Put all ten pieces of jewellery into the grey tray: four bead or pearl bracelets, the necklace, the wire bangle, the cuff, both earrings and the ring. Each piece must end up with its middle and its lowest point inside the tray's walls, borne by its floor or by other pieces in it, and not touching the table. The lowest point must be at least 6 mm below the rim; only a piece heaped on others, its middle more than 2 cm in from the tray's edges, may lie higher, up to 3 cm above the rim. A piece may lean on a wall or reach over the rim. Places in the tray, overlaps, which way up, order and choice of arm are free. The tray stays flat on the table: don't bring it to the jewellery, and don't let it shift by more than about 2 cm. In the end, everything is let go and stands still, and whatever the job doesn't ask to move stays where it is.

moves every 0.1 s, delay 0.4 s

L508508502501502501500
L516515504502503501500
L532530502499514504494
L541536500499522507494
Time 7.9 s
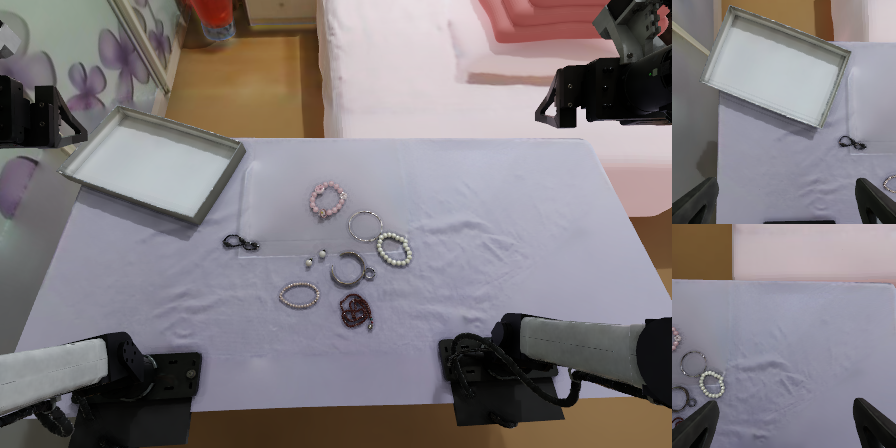C563 R581580335500587549600498505094 L407584323500589546600498504094

L546540498496535510487
L545543498493545513490
L542541500493552514486
L541544501491556515490
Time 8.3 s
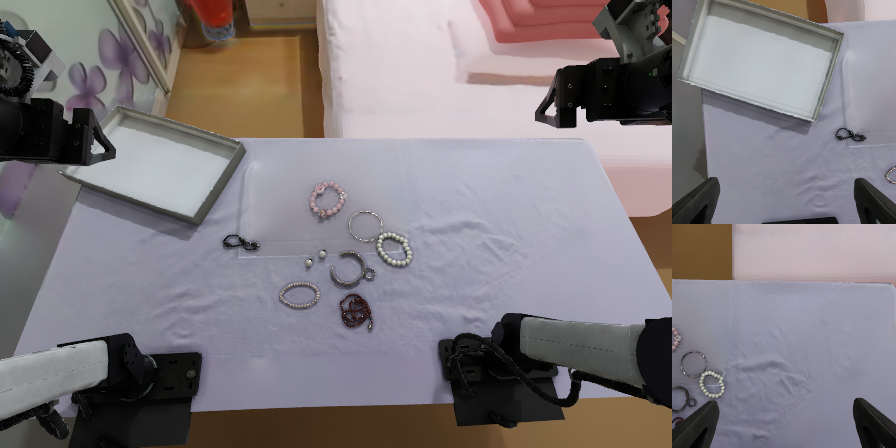C563 R581580335500587549600498505094 L414593323504592540600499493091

L540548502490559516485
L540550502490560515490
L538554502491556514488
L536557502492552512493
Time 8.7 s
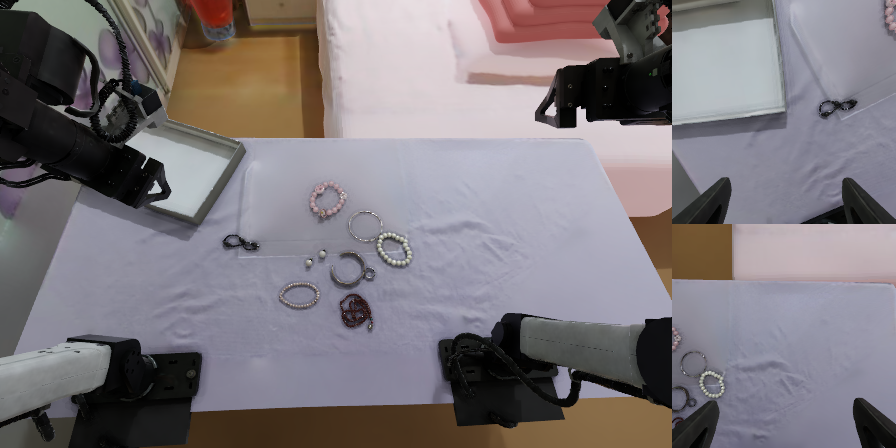C563 R581580335500587549600498505094 L430608320510596526586505450074

L527554502495540509494
L519549502497529507500
L507537500498517504500
L501530497498510503500
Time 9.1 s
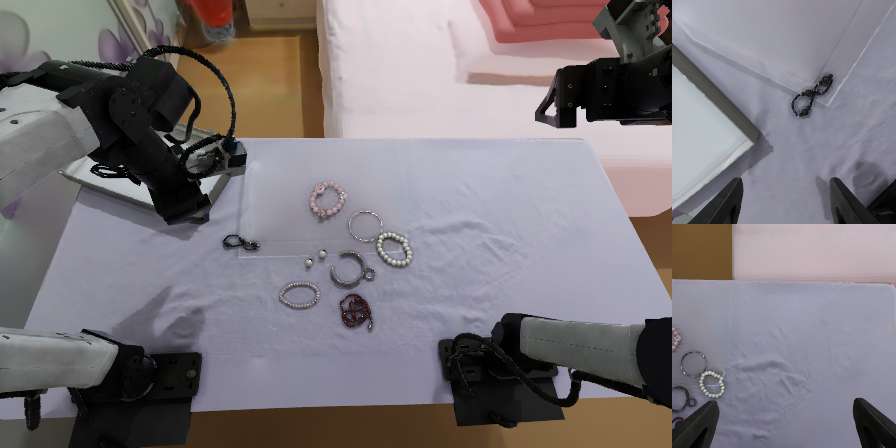C563 R581580335500587549600498505094 L444625320507599508543504410058

L498518497499506502500
L498510498499504502500
L499504499499503502500
L499503497498503502500
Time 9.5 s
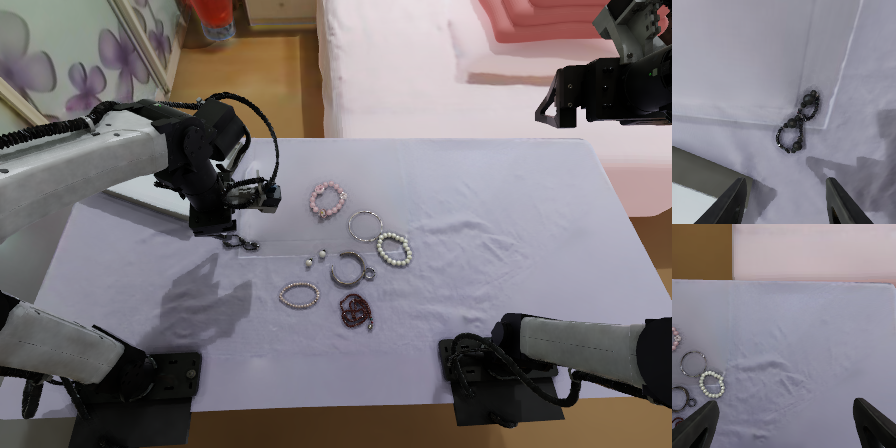C563 R581580335500587549600498505094 L451640320502600501516501401054

L499503496497502502500
L499503496497502502500
L498502496498502502500
L498500497
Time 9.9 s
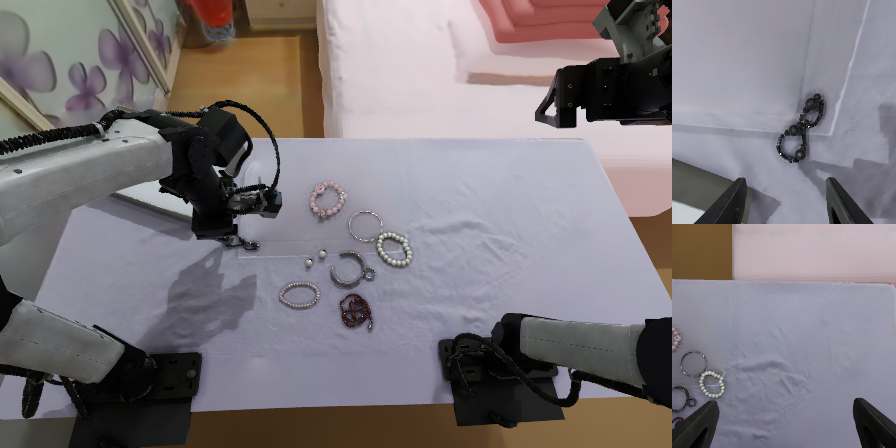C563 R581580335500587549600498505094 L451643320502600502514502401054

L499499497
L499499497
L499499497
L499499497
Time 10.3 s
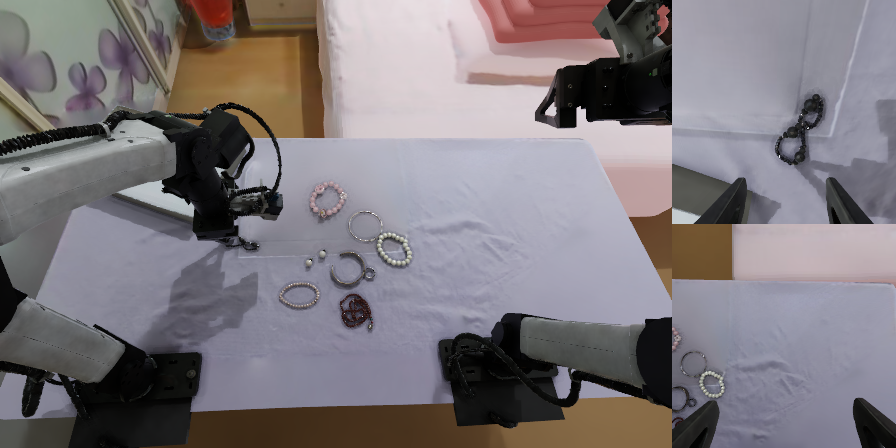C563 R581580335500587549600498505094 L451644320501600501512501401054

L498499497
L500507499500499500500
L501515502501498499500
L501525501
L502533502501498499500
L503529504502498499500
L504522506503498498500
L504514508504498498500
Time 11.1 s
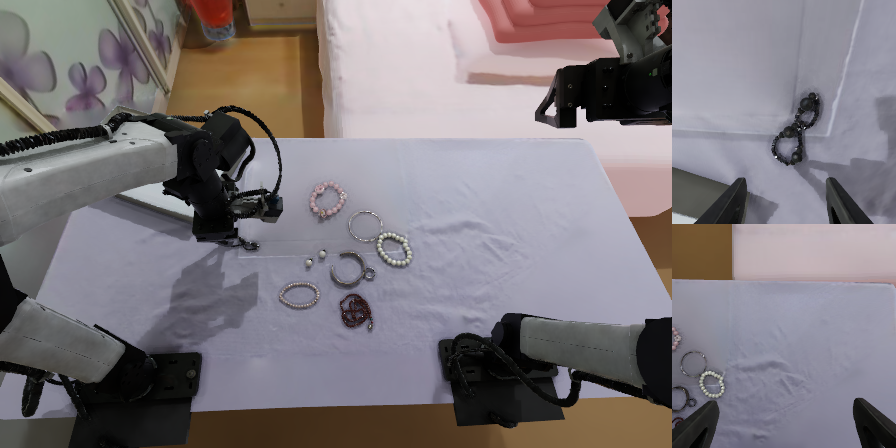C563 R581580335500587549600498505094 L450645319500600500512500401054

L504511507504498498500
L503510506503498498500
L502509504502498498500
L503507504502498499500
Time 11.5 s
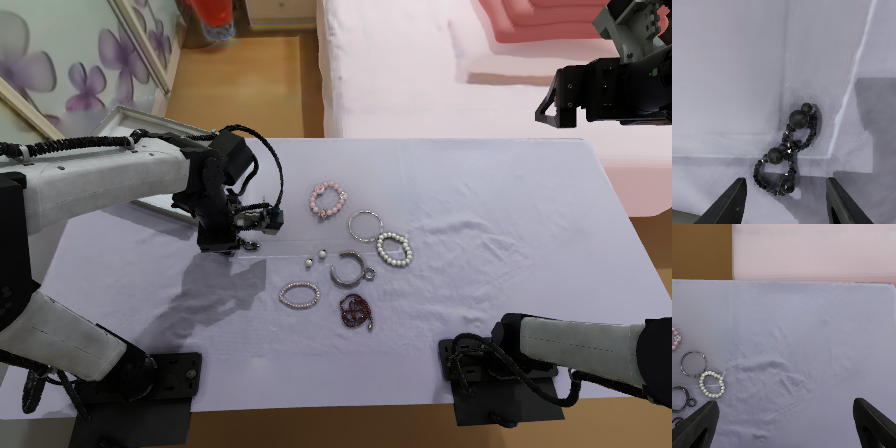C563 R581580335500587549600498505094 L449653317498600497511498401054

L503506504502497499500
L503506504502498499500
L503506504502497498500
L503506504502497498500
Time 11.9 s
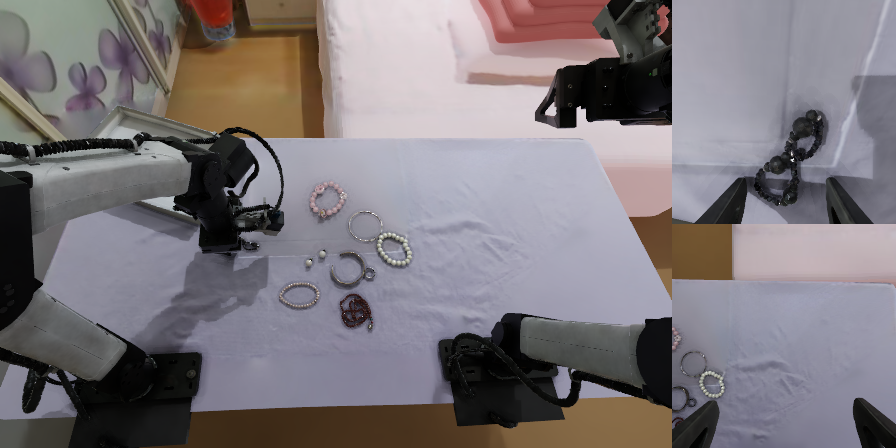C563 R581580335500587549600498505094 L449654317499600498511498401054

L502506504502498498500
L502506503
L502506503
L502506503
L502506503
L502506503
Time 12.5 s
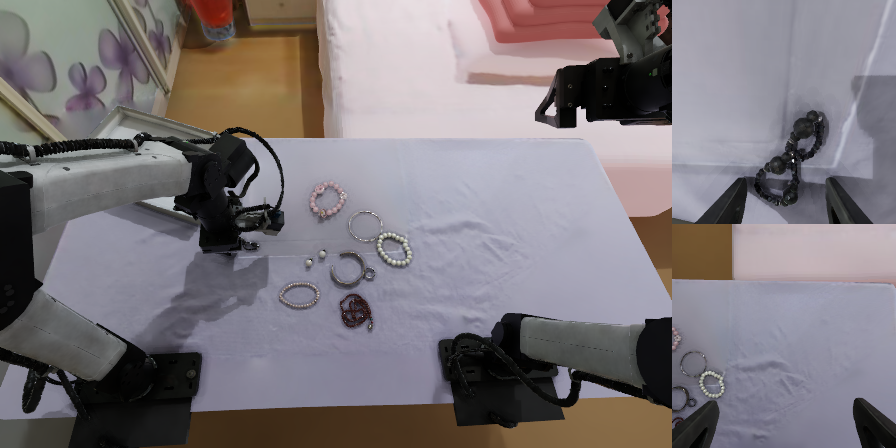C563 R581580335500587549600498505094 L449654317498600498512499401054

L502506503
L502506503
L502506503
L502506503
L502504503
L502502503
L502502503
L502502503
L502502503501498499460
L502502503501498499460
L501502501500498499464
L501501500500499499474
L501501500500499499475
L501501500500499499475
hold
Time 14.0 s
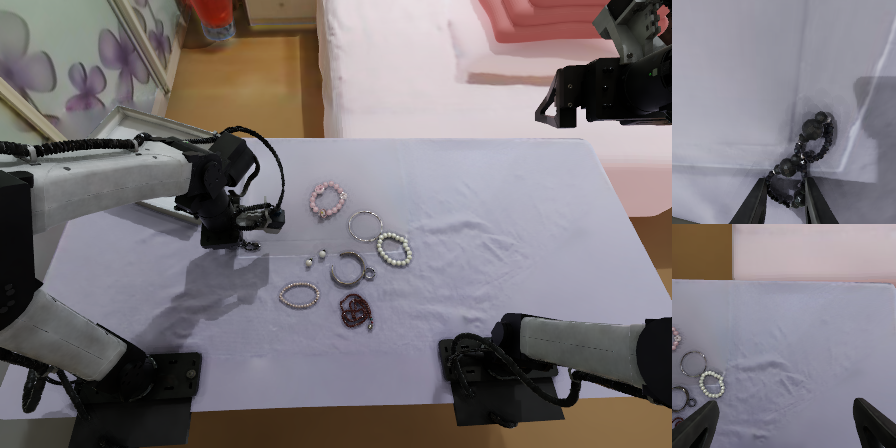C563 R581580335500587549600498505094 L450655318499600500513500401026

hold
hold
hold
hold
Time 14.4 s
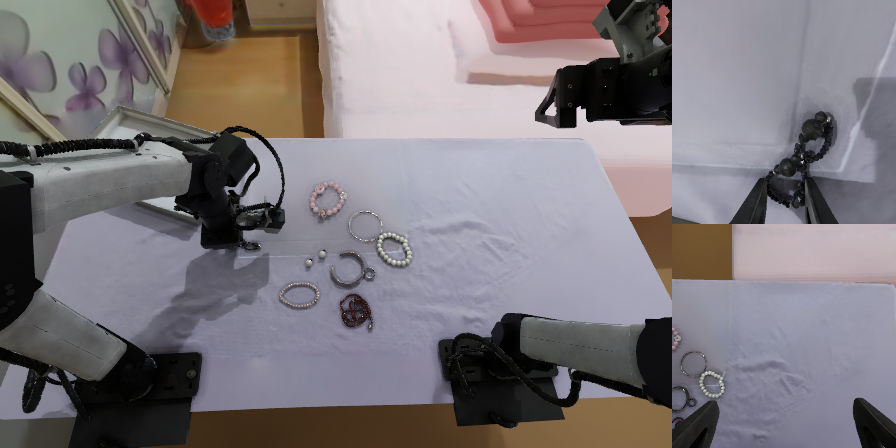C563 R581580335500587549600498505094 L450655318499600500513500401026

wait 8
L498488493497500501490
L495475487494500502490
L488454497495495501490
L482434507497490500490
L472436526502472499490
L460449533503455499490
L454469529500444500490
L456481527498439500490
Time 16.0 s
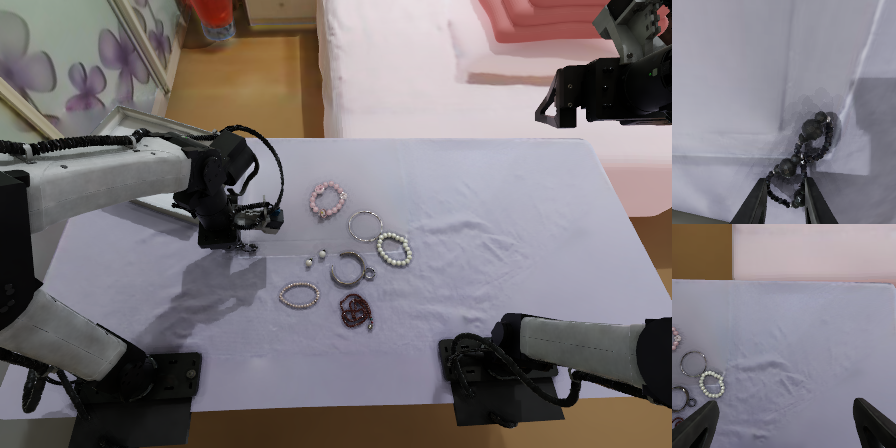C563 R581580335500587549600498505094 L449651318498600497515497401026

L456494531498441499490
L454501536499444499490
L462512531500461499490
L472521527502477499490
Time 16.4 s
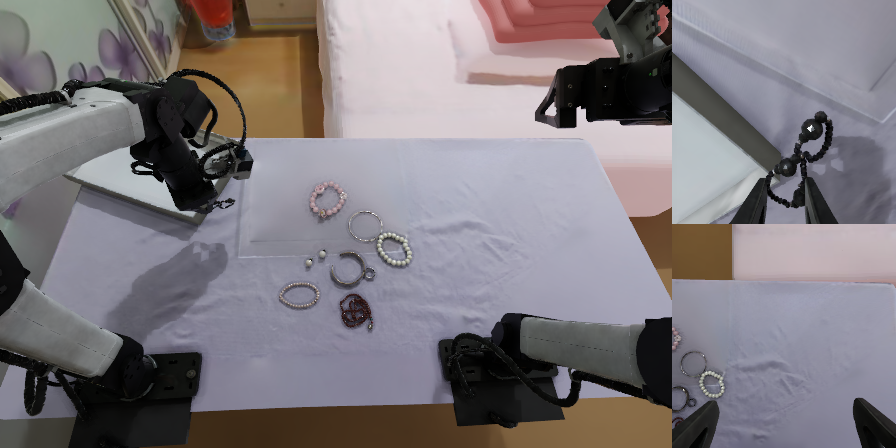C563 R581580335500587549600498505094 L437638331500600503556502417026

L487522515502490500490
L495519508501496500490
L499513503
L500508504
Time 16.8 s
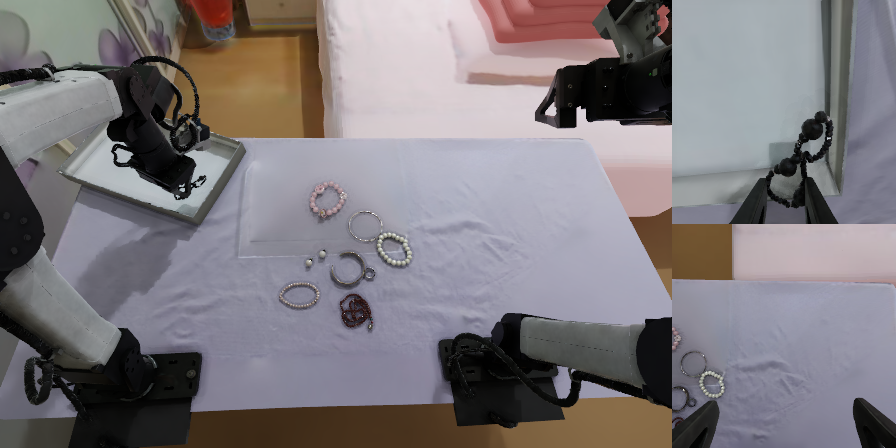C563 R581580335500587549600498505094 L422644340499600499590501456026

L500503505
L500501505
L500500504
L500500503
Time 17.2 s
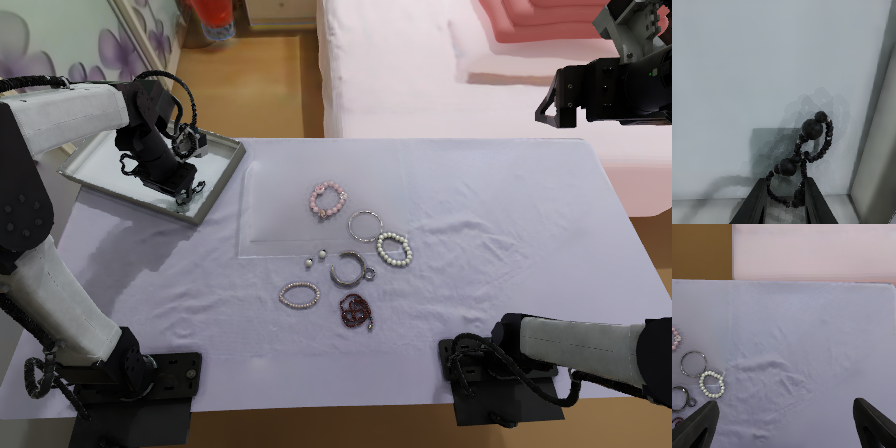C563 R581580335500587549600498505094 L420651341499600497592500461026

L500499502
L500498502
L500498502501500500521
L500497502501500500521
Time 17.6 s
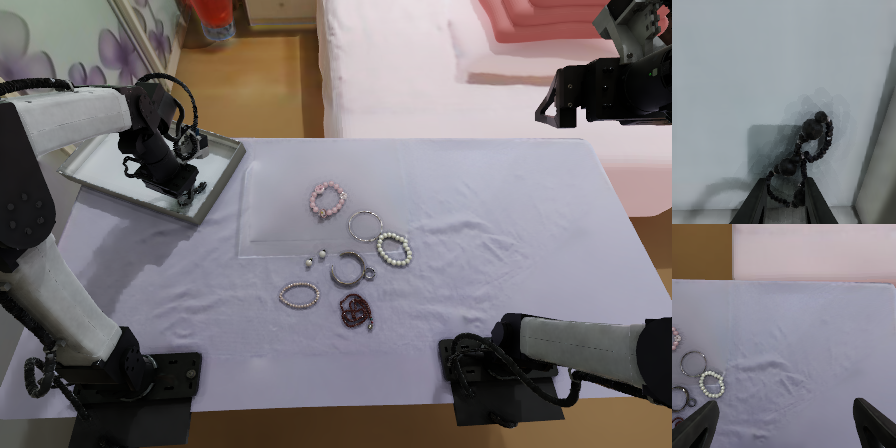C563 R581580335500587549600498505094 L420653342499600499592501462026

L500497502501500500518
L500497502
L500497502
L500497502
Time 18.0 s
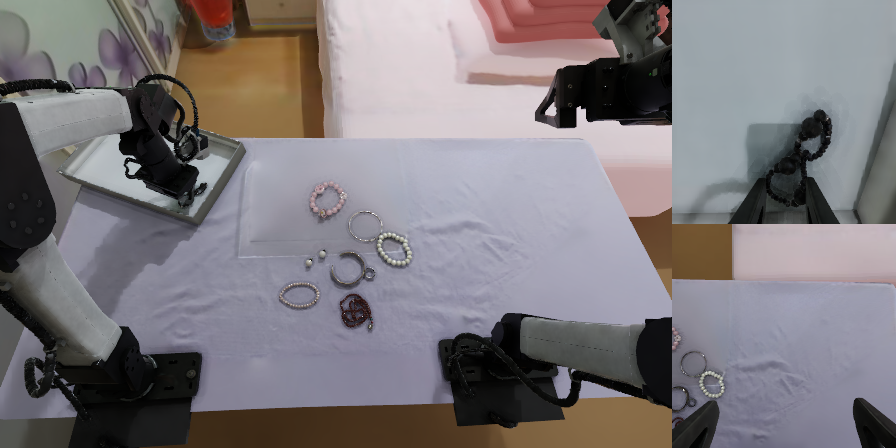C563 R581580335500587549600498505094 L420653342499600499592501462036

L500497502
L500497502
L500497502
L500497502
L500497502
L500497502
L500497502
L500497502
L500497502
L500497501
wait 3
L500486494497500500500
